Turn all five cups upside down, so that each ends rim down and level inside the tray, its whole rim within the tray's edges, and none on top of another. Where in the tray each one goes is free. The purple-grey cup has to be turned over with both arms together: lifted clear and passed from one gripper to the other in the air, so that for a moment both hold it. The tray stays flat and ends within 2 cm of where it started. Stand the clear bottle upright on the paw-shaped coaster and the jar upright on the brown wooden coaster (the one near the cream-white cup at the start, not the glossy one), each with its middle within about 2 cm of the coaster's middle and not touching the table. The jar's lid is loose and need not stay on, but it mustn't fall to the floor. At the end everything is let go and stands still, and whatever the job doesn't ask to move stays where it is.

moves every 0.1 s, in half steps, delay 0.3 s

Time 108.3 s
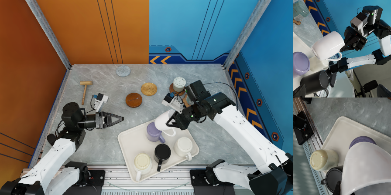C557 R521662318428569499545548575007 L475653322600503508506409459092

R444402481523490580494 L510484477486510497500
R446398480525488578494 L510486479490508497500
R450396480528488572494 L512486481492506497500
R458394483530488566494 L511488483496506498500
R467392485531490558494 L513488487498504498500
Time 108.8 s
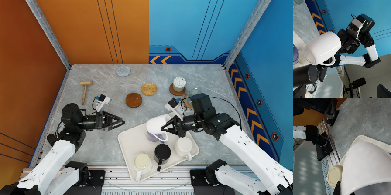C557 R515660313409541502529562573007 L477651319600501503502404471092

R475396486530492552494 L515488491498502498500
R481400484532492547494 L517488491498502498500
R484404481532492545494 L520488494
R486408481532492543494 L518488497498498498500
R488410481531494540494 L516488499
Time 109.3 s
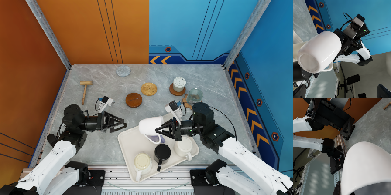C557 R509656310402519501514567573007 L479651316600501498500403476092

R493414487533494533494 L510490501
R497418490533496529494 L506490503
R501424494532498525494 L502490504
R501432494530498522494 L502490502
R501438492528498520494 L502490502
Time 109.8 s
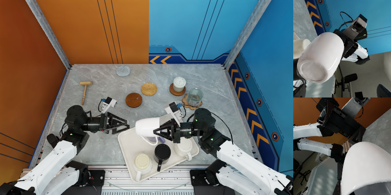C557 R507653308400508500505567574007 L481650315600501497500402479092

R501440494528498520494 L502490502
R501442494528498518494 L502490500
R501452494523498514494 L502492500
R500464498517500511494 L500494500
R498472500513500509494 L500496500
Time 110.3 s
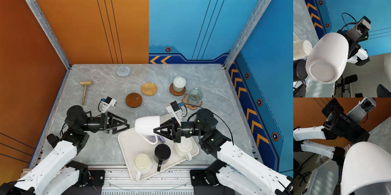C557 R507649308400504499502563577007 L482650315600500498500402478092

R498480504510502505494
R498486504506502503494
R498492504
R498494504
R498496504
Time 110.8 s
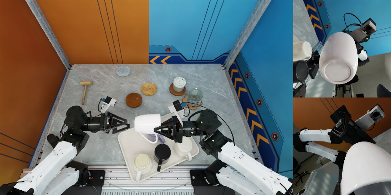C557 R507645307400499498498558581007 L482650315600500499500403477092

R500496504
hold
hold
R500504502
R500504502
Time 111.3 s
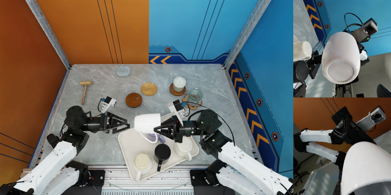C557 R507644307400499498498557582007 L482650315600500499500403477092

R500504502
R500504502
R500504502
R500504502
R500504502
L506498501
L512498503500500498500
L516500505
L519502508500498496500
L515504509
L517502509
L517504507
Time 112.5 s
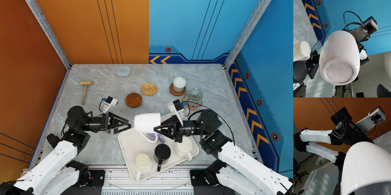C557 R507644307400499499498557582007 L484649315600499497499403477092

L519508506
L519506508
L519506508
L519504508
L519500508
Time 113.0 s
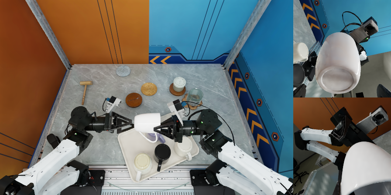C557 R507644307400499499498557582007 L487649315600498497498403477092

L515498509
L515498511
L517500511
L519502508
L521502506
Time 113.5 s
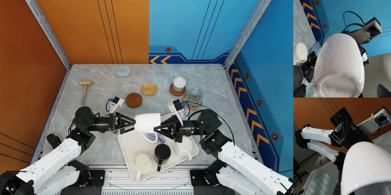C557 R507645307400499499498557582007 L490649315600499498498403478092

L519500508
L521500508
L521498510504496498500
L517500509504496498500
L515498509504496498500
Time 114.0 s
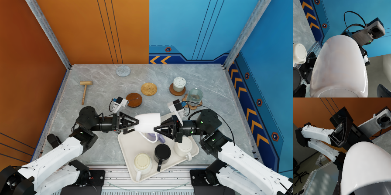C557 R507645307400499499498557582007 L494649315600499497498402479092

L515498509
L519498506
L521498508
L521500508
L521500508
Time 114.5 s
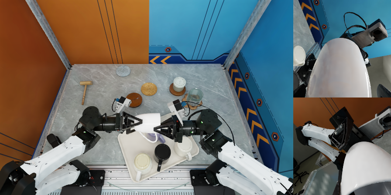C557 R507645307400499499498557582007 L497649315600499498498402478092

L521500508
L517500507
L511498507
L505498508
L503500508
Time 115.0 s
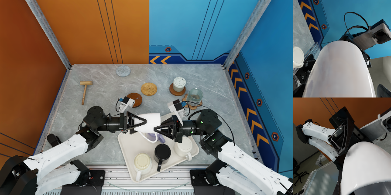C557 R507645307400499499498557582007 L501649315600499498498402479092

L502500506
L502500506
L502500504
hold
hold
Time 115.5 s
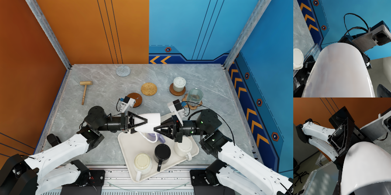C557 R507645307400499499498557582007 L501649315600498499498402478092

L500500500500500500460
L500500500500500500460
L500498500500500500460
L500498498500500500460
L500498498500500500460
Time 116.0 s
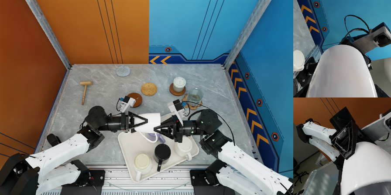C557 R507644307400499499498557582007 L501649316600499500498403477079

R500502500498500498524
R500502500498500498524
R500502500498500498518
L500494500
R500504500 L498492500
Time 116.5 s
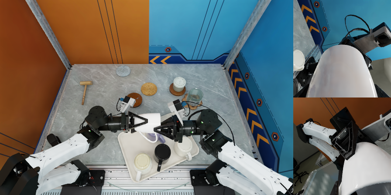C557 R507644307400498499498556583029 L501650316600500499500402479079

R500504500 L498490500
R516506503 L498490500
R533506505 L500492500
R559506507498504498500 L498492500
R573510504496504498500 L498492500
R552518494494500497500 L500492500
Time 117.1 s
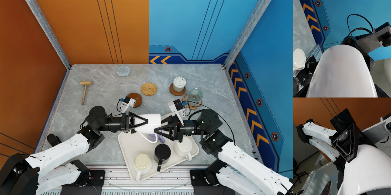C557 R509643309400498500499556583029 L501651316600500500500402479079

R523532486488494495500 L500492498
R501538484483488493500 L496500500504502506490
R499540490483492493500 L494508501505502516490
R500536496484494495500 L490516501504504526490
R498534498486496495500 L486524501503506534490
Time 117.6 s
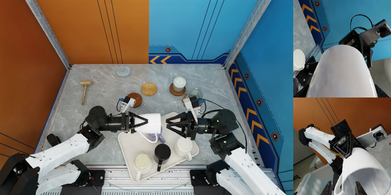C557 R519639309400496505502551586029 L501650316600499500499403477079

R498528498488498497500 L482538500500508542490
R500514500492500499500 L479552494496510549490
R500506500 L479560486494510549490
L476562482492510549490
L473568484490510553490
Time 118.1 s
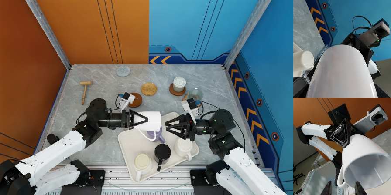C557 R518644309400498503501556583029 L500649318599515500514406469079

L471570488491510557490
L469572489491510561490
L464574483491508563490
L462574477491510563490
L460570473489510563490
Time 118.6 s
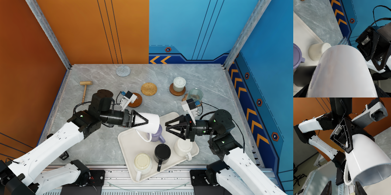C557 R519644309400498503501557582029 L498654319591541499538415464079

L460568473489510563490
L458566473489510563490
L456564474489510563490
L454562474489508565490
L452560474489508565490
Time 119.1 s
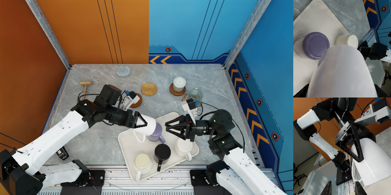C557 R519644309400498503501557582029 L494662320573569499562434459079

L449558472489506565490
L448558474489506565490
L444556473490504567490
L450546474488502553490
L447542472488502551490
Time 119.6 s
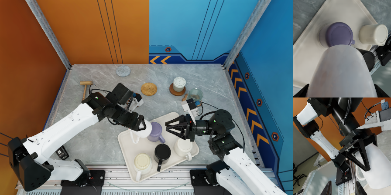C557 R518644309400498503501557582029 L491669320547588500578459453079

L447538472488500549490
L451536472488502549490
L455532472485500541490
L451532472485498541490
L449530472485498541490
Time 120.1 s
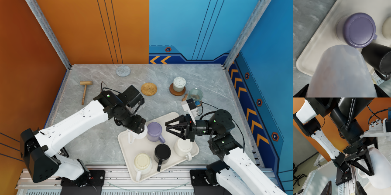C557 R518644309400498503501557582029 L488674321526596503584479449079

L449532472488498545490
L449532470486498545490
L451526470485496539490
L451518470485496531490
L453514470484494527490
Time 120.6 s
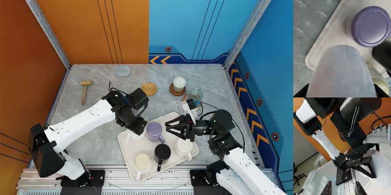C557 R518644309400498503501557582029 L487677321513599505584491447079

L455512470484494525490
L457512469484494523490
L459514469484496523490
L461514469484496521490
L466510473486498519490
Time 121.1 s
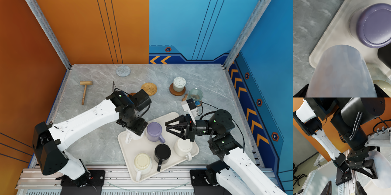C557 R518644309400498503501557582029 L486677321509599505585495448079

L472506476489498515490
L476502482491500511490
L485500487495500506490
L489500493
L496500496
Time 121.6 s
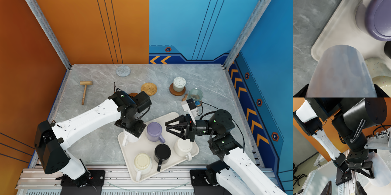C557 R518644309400498503501557582029 L482679318501600500586499449079

hold
hold
hold
L502518502
L502538502
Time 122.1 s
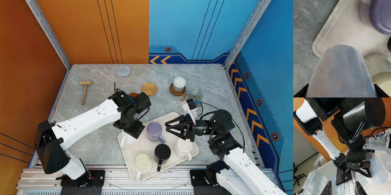C557 R518644309400498503501557582029 L481679317499600498586500449079

L502568502
L500590502
L504574504
L511568509
L513568511503502494490
L509570507
L506566503
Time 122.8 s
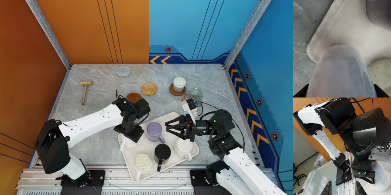C557 R518644309400498503501557582029 L480691317498600497586500449079

L506552503
L506542503
L504534502
L502530500
L500524498500502500515
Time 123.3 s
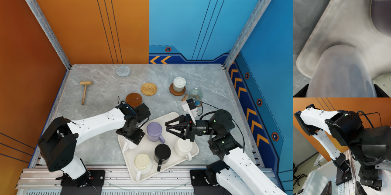C557 R518644309400498503501557582029 L481701317499600498586500449079

L498522496498502500515
L498522496498500500514
L494522495
L493522493
L493518493
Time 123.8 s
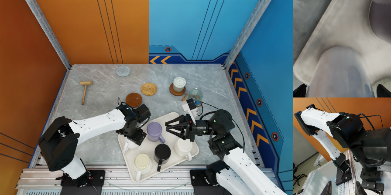C557 R518644309400498503501557582029 L482702318501600500586499449092

L498490496
L500460498
L500418498
L502382500
L498358496
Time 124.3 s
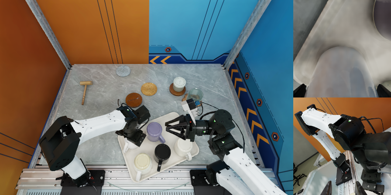C557 R518644309400498503501557582029 L481703317499600498586500449092

L489350491
L481394484
L476438480495500506500
L474474476495502506500
L483482483
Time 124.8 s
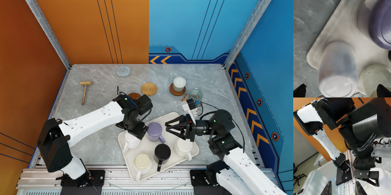C557 R518644309400498503501557582029 L484681320502600501586498449092

L489482491
L492482495
L496482494
L498484496
L502490500
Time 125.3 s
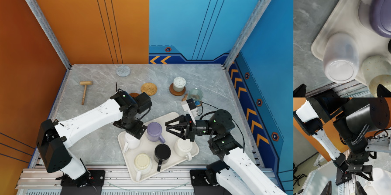C557 R518644309400498503501557582029 L481680318499600498586500449092

L502494502
L504498504
hold
hold
hold
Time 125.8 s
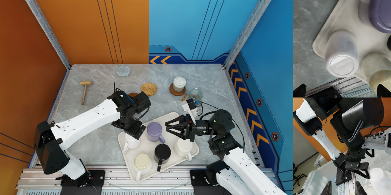C557 R518644309400498503501557582029 L481678317500600498586500449092

hold
hold
hold
hold
hold
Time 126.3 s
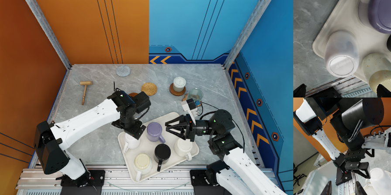C557 R518644309400498503501557582029 L481678317500600499586499449092

hold
hold
hold
hold
hold
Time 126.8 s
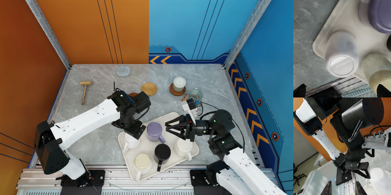C557 R518644309400498503501557582029 L481678317500600499586499449092

hold
hold
hold
hold
hold
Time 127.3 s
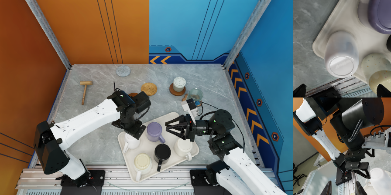C557 R518644309400498503501557582029 L481678318500600499586499449092

done
